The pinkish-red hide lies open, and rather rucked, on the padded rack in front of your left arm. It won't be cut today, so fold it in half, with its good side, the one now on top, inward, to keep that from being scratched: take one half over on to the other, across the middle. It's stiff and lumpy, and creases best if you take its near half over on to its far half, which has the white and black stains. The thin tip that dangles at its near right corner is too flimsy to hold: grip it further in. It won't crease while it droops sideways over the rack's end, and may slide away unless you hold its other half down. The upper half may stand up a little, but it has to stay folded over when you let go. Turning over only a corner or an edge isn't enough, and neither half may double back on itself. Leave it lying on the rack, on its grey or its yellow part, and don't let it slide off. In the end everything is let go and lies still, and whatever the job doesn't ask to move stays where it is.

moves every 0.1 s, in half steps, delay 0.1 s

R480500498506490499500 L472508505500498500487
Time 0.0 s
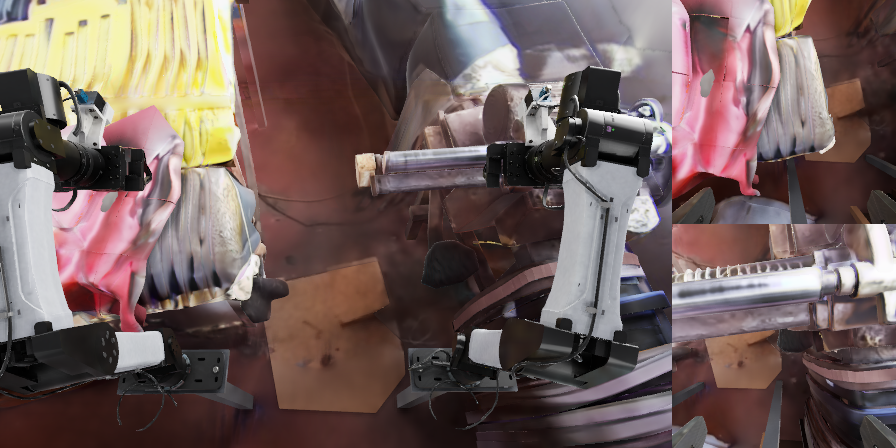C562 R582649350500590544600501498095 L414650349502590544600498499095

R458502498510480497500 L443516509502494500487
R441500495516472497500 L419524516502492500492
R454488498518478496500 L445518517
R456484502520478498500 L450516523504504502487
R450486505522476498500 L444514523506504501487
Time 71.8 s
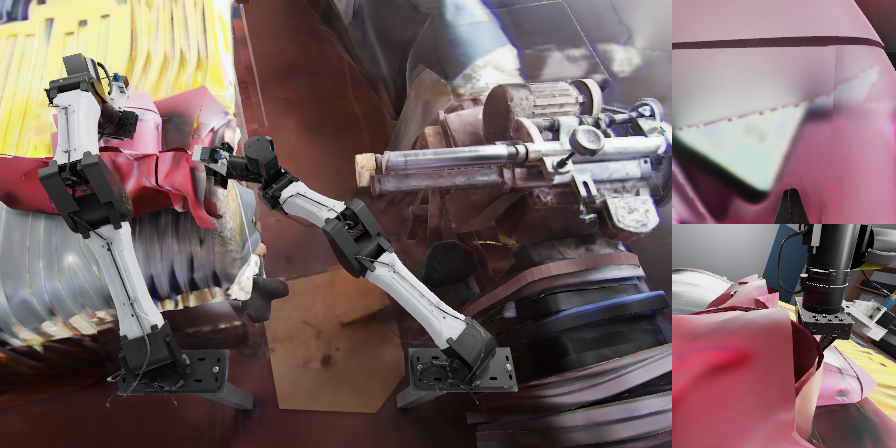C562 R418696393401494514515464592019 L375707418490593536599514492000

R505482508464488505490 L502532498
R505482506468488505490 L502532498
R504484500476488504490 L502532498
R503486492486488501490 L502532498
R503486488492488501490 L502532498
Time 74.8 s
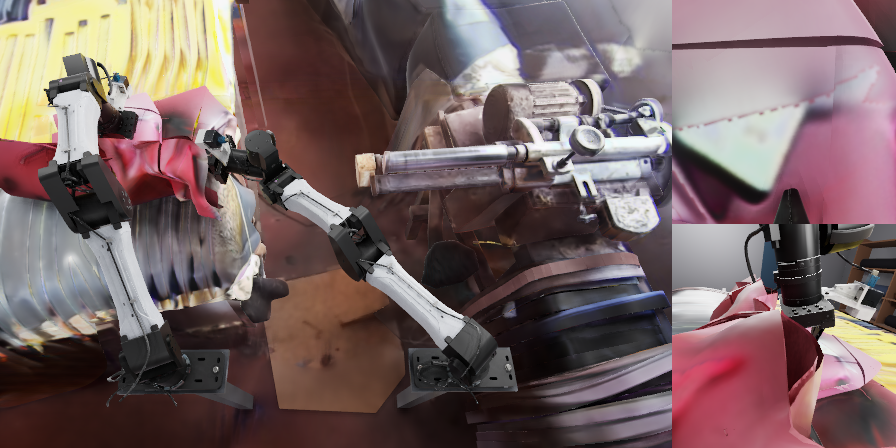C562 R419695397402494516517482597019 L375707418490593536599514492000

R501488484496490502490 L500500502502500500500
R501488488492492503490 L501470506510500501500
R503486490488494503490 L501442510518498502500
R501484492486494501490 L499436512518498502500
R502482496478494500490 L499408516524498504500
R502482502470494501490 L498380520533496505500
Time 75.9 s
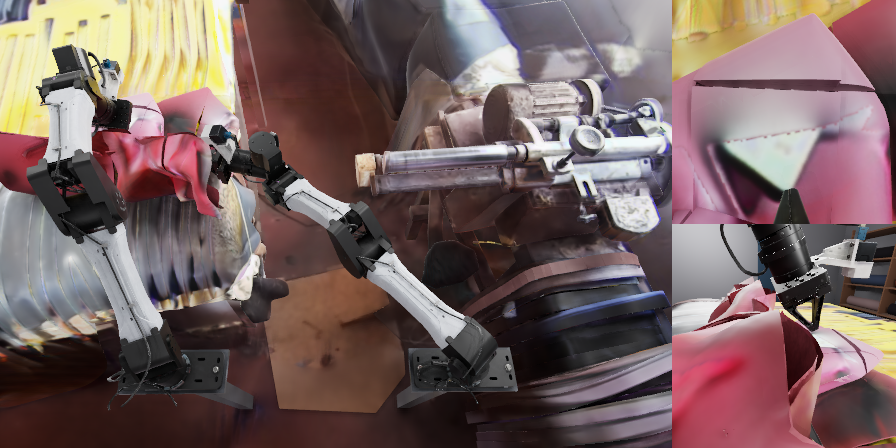C562 R421696399402493519519495598019 L375697421488586549598517495000

R500484504458496502490 L507342485535494505500
R498486500464494501490 L505356487531494505500
R496484496470494501490 L503374490526496504500
R495486492470492501490 L503376490528494503500
R495490486470492503490 L505368486532494503500
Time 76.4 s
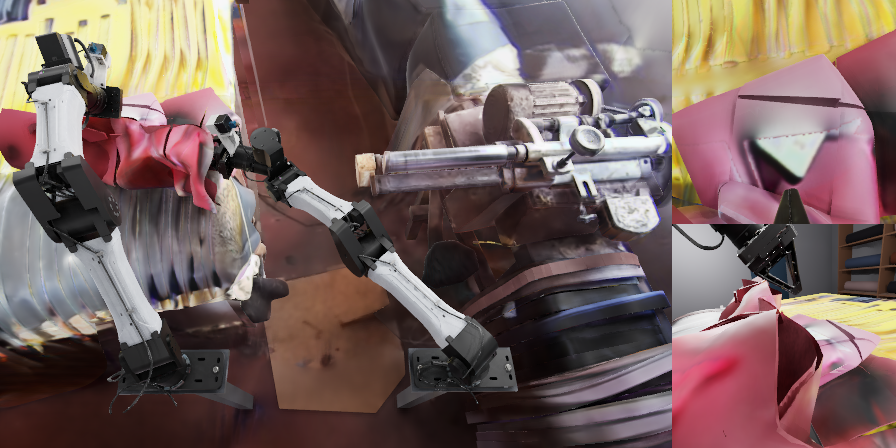C562 R423696403403494524523513596019 L375683421485579559598519500000

R495490484466490505490 L508348481537492505500
R492488481474488502490 L507356485535494505500
R490486477482486502490 L503370492533496505500
R490488475476486502490 L511382487530500501500
R492492477466488505490 L518388478528504495500
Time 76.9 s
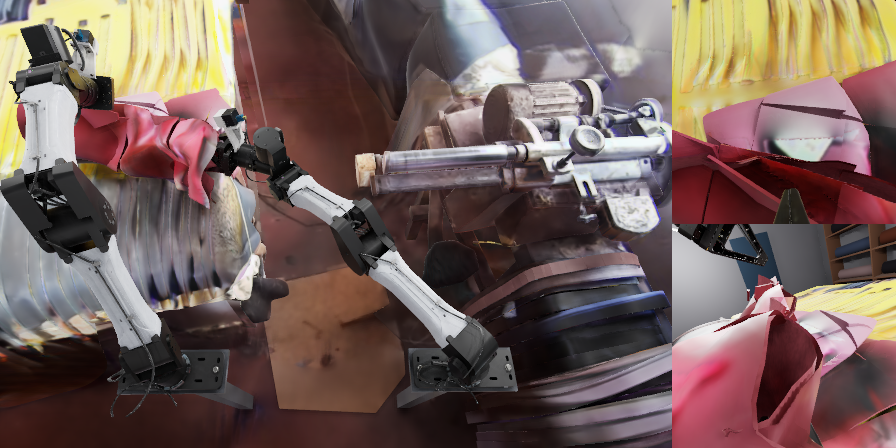C562 R425697406404495528526529592019 L376672419483573566598520504000

R496494476458488506490 L525378472528506493500
R496494476453486508490 L529362471531506493500
R496494476453486510490 L533360467533508493500
R493494472453484510490 L537370464533508491500
R493492471453484512490 L543388462529510491500
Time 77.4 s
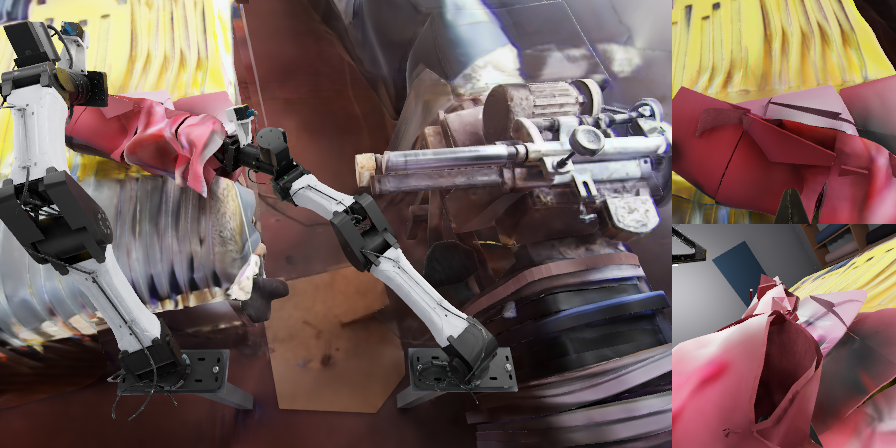C562 R428701410406498535528557578019 L379664415488568572599514503000

R491488469453482512490 L544402460527512489500
R489488467451484513490 L552416457523512490500
R489490469447484515490 L554422455523514490500
R489494469443486515490 L556424453523514490500
R489496469441486516490 L556426455523512492500
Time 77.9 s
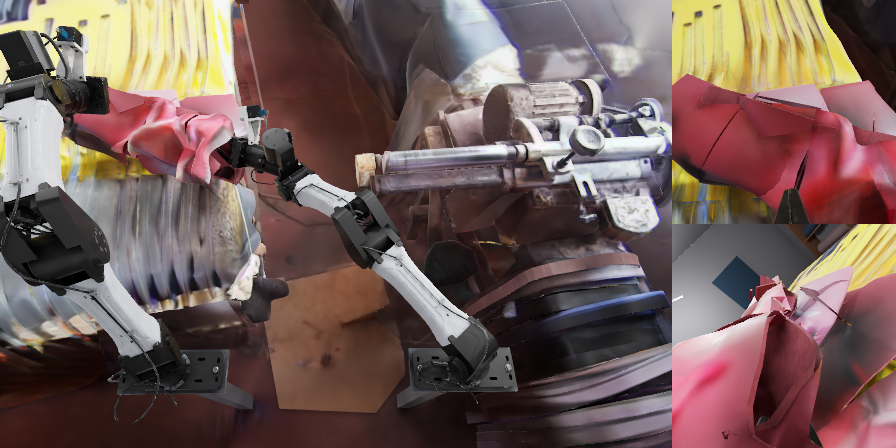C562 R431703411407498537522577559019 L387661406500565576600505497000

R485494469449486513490 L543424466524510494500
R483496469451488511490 L540426472522508496500
R481500468453488510490 L536428477522508496500
R481504466455488508490 L536434475520508496500
R479506466457488508490 L532432475520508496500
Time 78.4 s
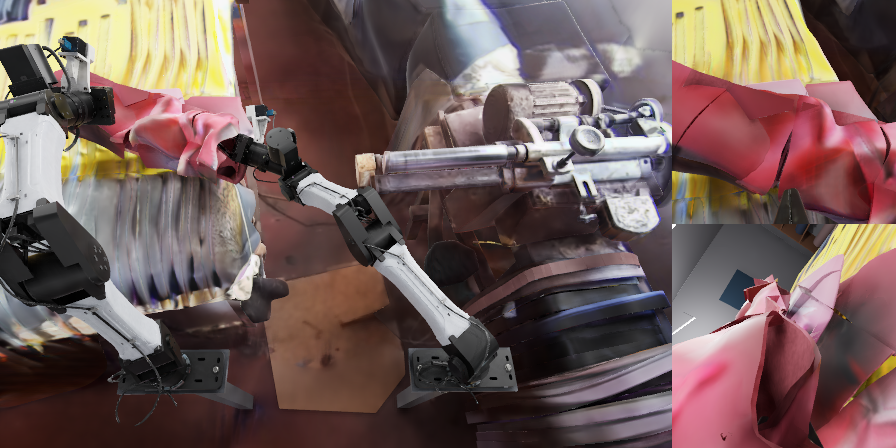C562 R433702412408498539517588545019 L392660401506563577600499493000

R475508464458488506490 L530430479520506498500
R477512464449488509490 L525430484518506500500
R476516462439488512490 L521430488518504500500
R478520462429488515490 L515432491516502502500
R476526462423488517490 L515432491516502502500
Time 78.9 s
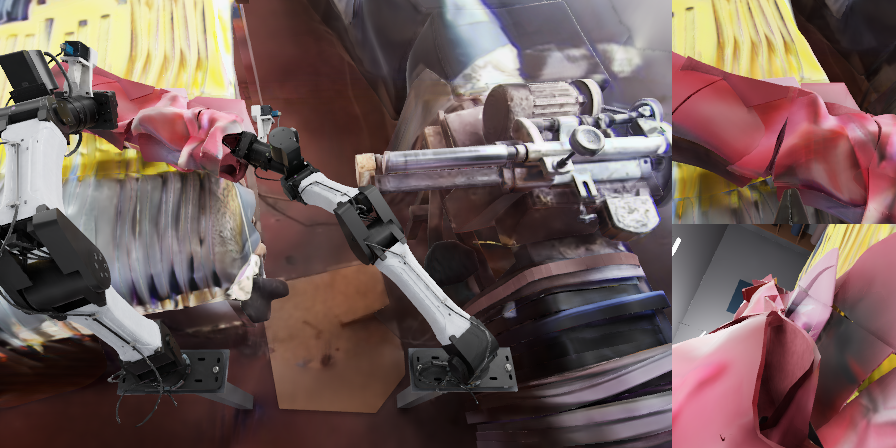C562 R435702413408497540511594533019 L394660400509562578600498491000

R472530458433486512490 L513432489516502502500
R468530455446484507490 L513432489516502502500
R465532453458484500490 L511438491514502503500
R463532449464484497490 L508454495512502501500
R461532449468482497490 L504476502506500501500
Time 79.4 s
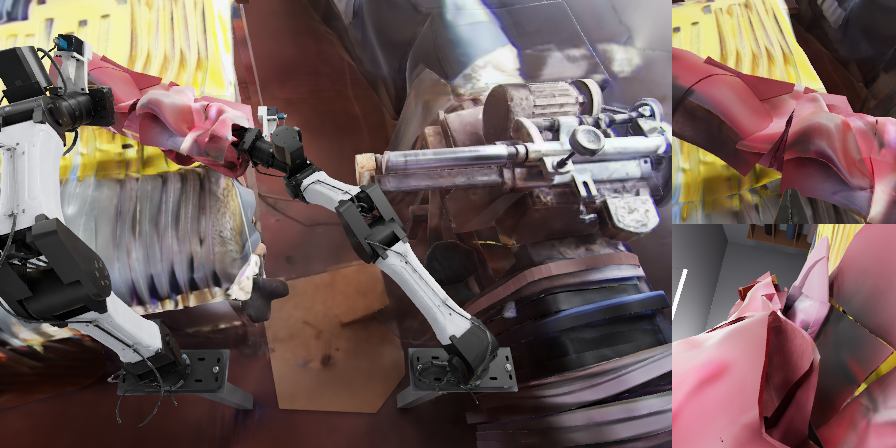C562 R437701414409496542503598517019 L395653398509558581600499490000

R461532449467482495490 L500492504
R461532451469482495490 L498498504
R463530451473484494490
R468532459477484494490
R470534459481484494490
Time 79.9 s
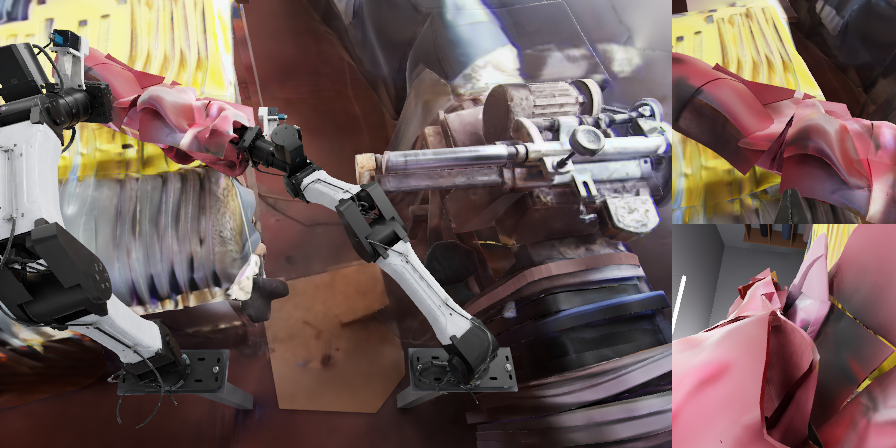C562 R437701414409497542502599511019 L396651398509556582600499490000

R473534464486486495490 L500504502
R475532464487486495490 L500504502
R475532466489486495490 L500504502
R477532466491486495490 L498504502
R477530468491486495490 L498504502
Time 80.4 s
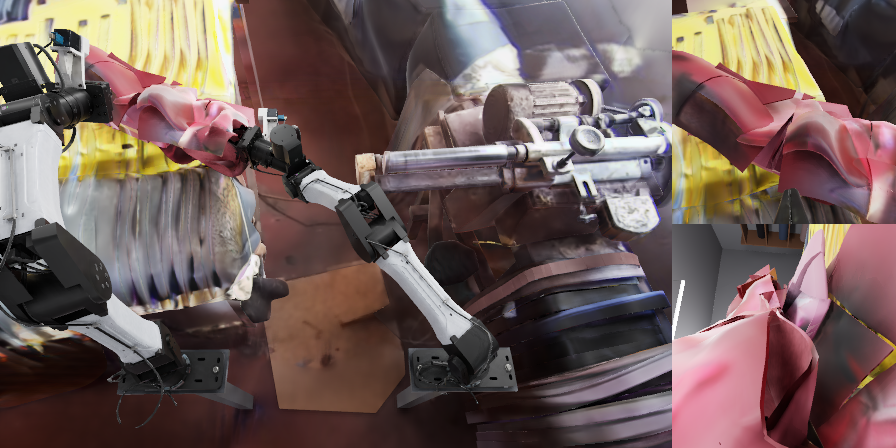C562 R436701414410498543502600507019 L396651398508556582600500490000

R479530470493488495490 L498504500
R481530470493488495490
R481528472493488495490
R483528473493488495490
R483528473493488495490
